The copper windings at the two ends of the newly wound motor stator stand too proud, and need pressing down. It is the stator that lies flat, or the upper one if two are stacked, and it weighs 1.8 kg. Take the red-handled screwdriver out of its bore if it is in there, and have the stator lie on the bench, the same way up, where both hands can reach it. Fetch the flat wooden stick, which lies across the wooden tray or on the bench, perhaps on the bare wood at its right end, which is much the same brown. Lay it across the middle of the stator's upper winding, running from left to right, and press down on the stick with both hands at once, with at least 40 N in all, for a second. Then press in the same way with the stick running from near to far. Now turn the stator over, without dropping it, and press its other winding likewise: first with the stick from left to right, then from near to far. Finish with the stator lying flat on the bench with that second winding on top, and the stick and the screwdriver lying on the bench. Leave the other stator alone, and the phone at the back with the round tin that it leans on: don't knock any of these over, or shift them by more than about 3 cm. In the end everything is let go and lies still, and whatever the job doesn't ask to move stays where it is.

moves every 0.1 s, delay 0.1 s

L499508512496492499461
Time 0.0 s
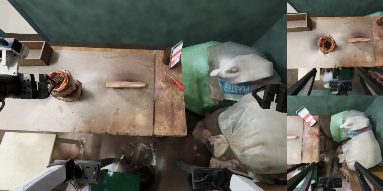C569 R596605291503585552600500494095 L418608300502588548600500495095

L498516524491485498461
L495526542485474496480
L491531551482465495500
L489539551481460496500
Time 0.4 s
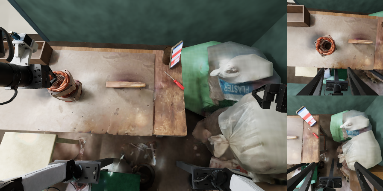C569 R596605291503585552600500494095 L419614310500592538600498506056

L490545545481458496500
L492550525486468498500
L493552509492478499500
L495533496497487501500
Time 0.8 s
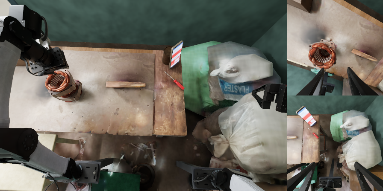C569 R596605291503585552600500494095 L417631325494598518592499539056

L496511500501492502500
L496491505506495502500
L497488503505497502500
L497489500504498502500
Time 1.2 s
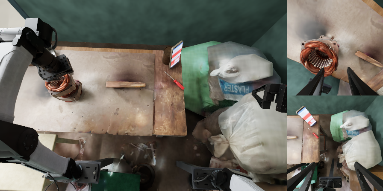C569 R596605291503585552600500494095 L417639324493599513589501545056

L497489498503498502500
L497489497502498502500
L498490497502498502500
L498490497
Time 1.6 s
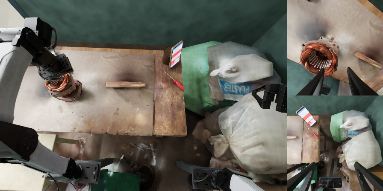C569 R596605291503585552600500494095 L417639325492599515589500546056

L498490496
L498490496
L498490496
L498490497
L498490497
L498491497
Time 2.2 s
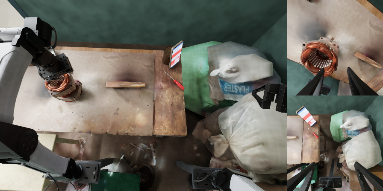C569 R596605291503585552600500494095 L417639325492598515589500546056

L498493497
L498493497
L499494497
L499495497
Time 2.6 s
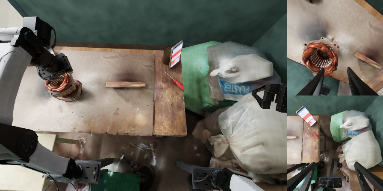C569 R596605291503585552600500494095 L417638325491598516588500547056

L499496497
L499496498
L499496498
L499496498
L499496498
L499496498
L499496498
L499496498
L500497498
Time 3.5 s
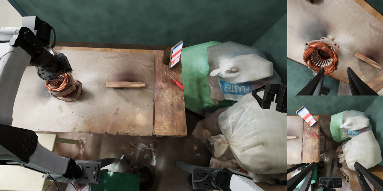C569 R596605291503585552600500494095 L416637325491598516588501547056

hold
hold
hold
hold
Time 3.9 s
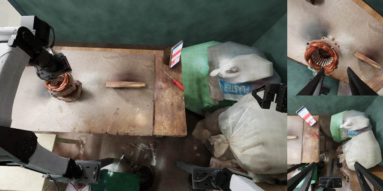C569 R596605291503585552600500494095 L416636324490598517588501547056

L499514502
L497527504500501499500
L496535505
L497536508
L497532512
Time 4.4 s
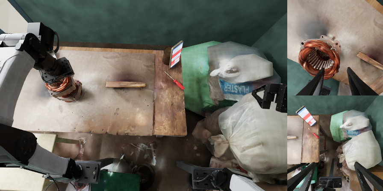C569 R596605291503585552600500494095 L416643323491599514588502547056

L496531513503502500500
L496523511
L497516507
L498512504499501499460
